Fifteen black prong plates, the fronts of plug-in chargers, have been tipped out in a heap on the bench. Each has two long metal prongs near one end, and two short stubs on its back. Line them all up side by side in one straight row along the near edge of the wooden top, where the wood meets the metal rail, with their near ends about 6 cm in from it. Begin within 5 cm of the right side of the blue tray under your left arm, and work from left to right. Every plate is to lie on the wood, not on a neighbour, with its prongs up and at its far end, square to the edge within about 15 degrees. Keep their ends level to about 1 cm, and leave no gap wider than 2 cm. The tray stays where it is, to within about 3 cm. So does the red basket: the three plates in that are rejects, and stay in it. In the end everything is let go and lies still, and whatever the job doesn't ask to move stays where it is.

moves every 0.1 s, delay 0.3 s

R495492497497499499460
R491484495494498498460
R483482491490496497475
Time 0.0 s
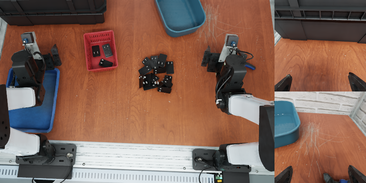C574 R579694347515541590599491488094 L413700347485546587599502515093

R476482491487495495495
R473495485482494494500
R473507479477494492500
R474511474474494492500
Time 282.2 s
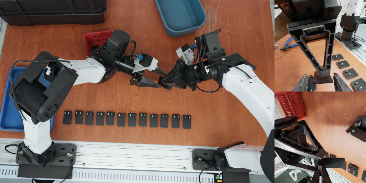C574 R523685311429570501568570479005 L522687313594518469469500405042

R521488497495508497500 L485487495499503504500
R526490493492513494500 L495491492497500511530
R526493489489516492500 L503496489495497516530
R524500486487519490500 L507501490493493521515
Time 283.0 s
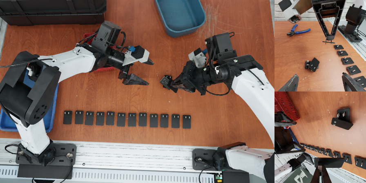C574 R531682308435576503569561462005 L514688318591533475477490403072

R527514480484526488500 L507504496493484524500
R527514481485526488500 L507503497494483524500
R527515481485527489500 L507502498495482524500
R528516480486527489500 L507501499495481523500
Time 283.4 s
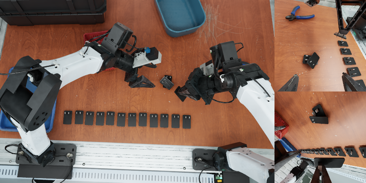C574 R538685302443582505564548440005 L517692317582554482491480402072

R528515480486528489500 L506502499496480523500
R528515480487528489500 L504505498496479523500
R528515480488528489500 L503509498496478523500
R528516479488528489500 L502514498496477523500
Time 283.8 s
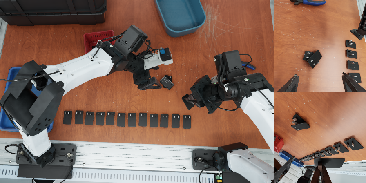C574 R544688297453588507552534422005 L522693317570571491511477403072

R527516479489529489500 L501517498496477523500
R526517480490528489500 L500518497496476523500
R526519481491528489500 L500515497497476523500
R523520484492527490500 L500513497499475522500
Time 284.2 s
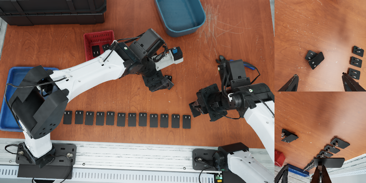C574 R551691292462592509534523409005 L526693317556583503533481407072

R521522486492526490500 L499513497500475522500
R516522490494520492500 L497514496501475522500
R512523493496516494500 L496514496502475523500
R508522497498510496500 L493513496503475522500
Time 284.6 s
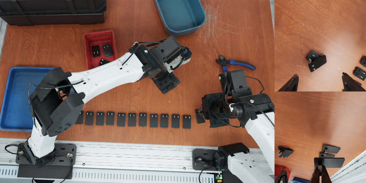C574 R556696288472595510513515402005 L530696317537592512554489417072

R506519500500507497500 L491511495504477521500
R504515501500505497500 L487509495503481518500
R502513501500504497500 L485506496502486514500
R500512500500503498500 L484504496501491510500
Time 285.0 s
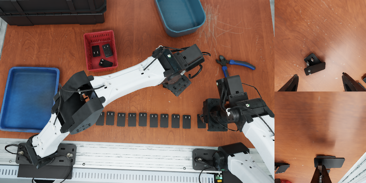C574 R559702285477597508501509400005 L535700317518596520571501430072

R499512499500503498500 L485503496501495508500
R499512499499503498500 L489502496501497506500
R499512498499503498500 L492502496501498505500
R501510498499504498500 L493502496501499504500
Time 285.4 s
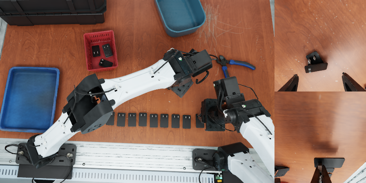C574 R558704286478597510500510401005 L534701317506597524579510439072

R503508498499504498500 L495501496500500503500
R504506498499503497500 L497501497
R505505498499503497500 L497501498
R505505497499503497500 L498501499
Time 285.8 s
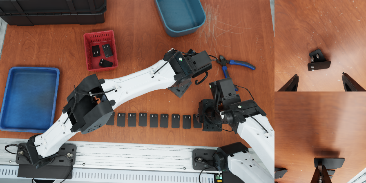C574 R556706286477597510500510401005 L532701317503597525580513441072

R505505497499503498500
R504505497499502498500
R503503498
R502501500
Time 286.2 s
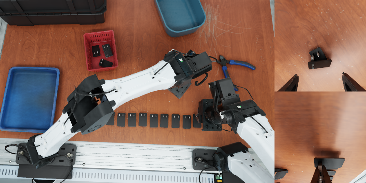C574 R556707286478597510499510401005 L531701316502597524579514441072

hold
hold
hold
hold
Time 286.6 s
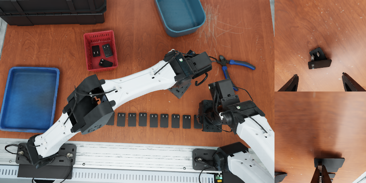C574 R557708285480597510498510400005 L531701316501597524579514441072

hold
hold
R500500499499500500515 L501506504
R500500499499500500515 L501513508501499500500
R499500499499500500510 L501516509
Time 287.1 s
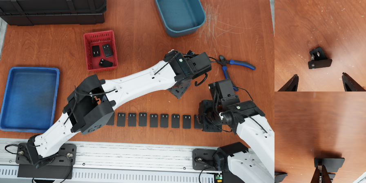C574 R557708285480597510498510400005 L531702316501597524579514441072

L501519508
L500517506
L499513506
R501494500 L499508506
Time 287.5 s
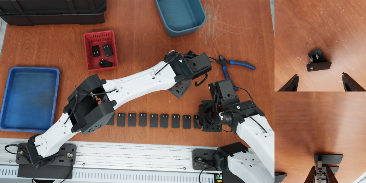C574 R557708285480598510498509400018 L532703316502597525579513441072

R502489500 L499506506
R503476500 L498506505
R503464500 L497506505
R509458506505495498500 L498508505
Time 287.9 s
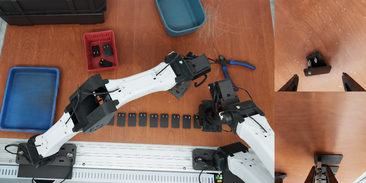C574 R557708285480598509498509400018 L532706316502597525579513441072

R515460507506489495500 L498509505
R525472509507484491500 L499510504
R531480513509479488500 L500510502
R534486516511476485500 L500507501
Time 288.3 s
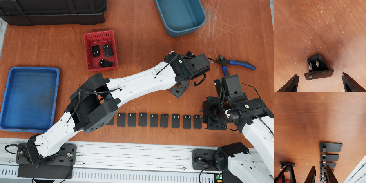C574 R559698287480597513498513401018 L532708318501597525580514441072

R534487520512474484500 L501504501
R534486523513473483500 L500501500
R535485525513473483500
R535484528513472482500
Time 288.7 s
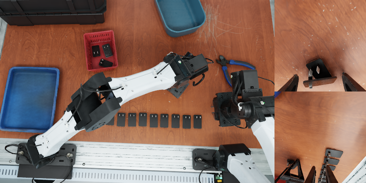C574 R568693291488598518513519403018 L532710318501597525580514441072

R535483531514472481500
R534483533513472480500 L500500500500500500494
R534483533513473480500 L500499500500500500494
R534482533513475480500 L500499500500500500489
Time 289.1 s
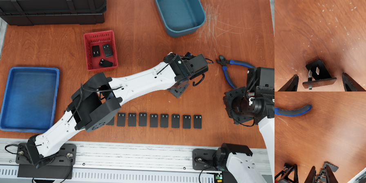C574 R579692295497597524536523409018 L532711319501597525579514441072

R534481533513476480500 L500499500500500500489
R532480533512477481500 L500499500500500500489
R530480533511478481500 L500500500500500500489
R529480531511480481500 L500499500500500500489
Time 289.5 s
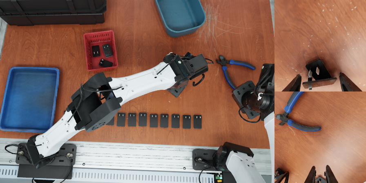C574 R588690300506595531558522421018 L532711319501597525579514441060

R528480530511482482500 L500499500500500500489
R527480529510483482500 L500495500500500500489
R526480528509484483500 L499492500499500500494
R524480527509486484500 L499484500499500500494
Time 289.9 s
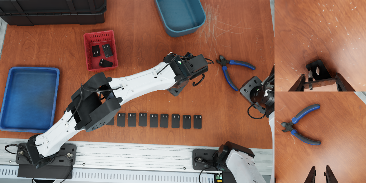C574 R597689306513591538574517434018 L532711319501597525579514441049

R522479525509488486500 L500478500500500500494
R519480524508490488500 L502475500500500499504
R514481521508492490500 L503478500
R513482519508494491500 L502480500
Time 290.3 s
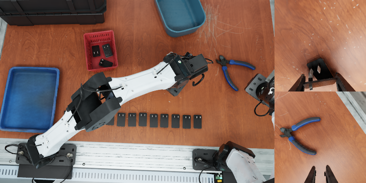C574 R603688309519588543583509445018 L531710318500597524579515441049

R512483517507495492500 L502480499
R512484516507496492500 L503477500
R512484516507496493500 L504477501
R512484516507496493500 L504477500
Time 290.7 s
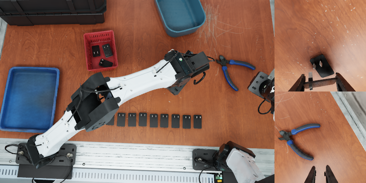C574 R606687312521586546587504451018 L531707318499597524579515441049

R512484516506496493500 L503477500
R509485515506496494500 L503480500
R508485514506497495500 L503483500
R507484513507498496500 L504484500
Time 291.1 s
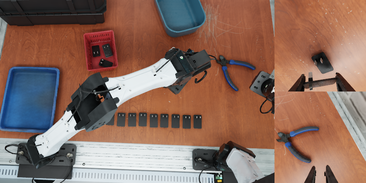C574 R607686313523585547588502453018 L531704319499597524579515441049

R507484513507499496500 L504485501501500497500
R507484513507499496500 L504485501501500497500
R505485512506499497500 L505485501501500497500
R504490508504499498500 L504487501501500497500
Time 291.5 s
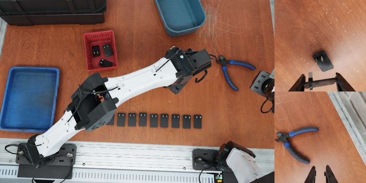C574 R608686313524585547589500455018 L530703318498597523579516441049

R502495504 L503491500
L501494499
L501494499
L501494499
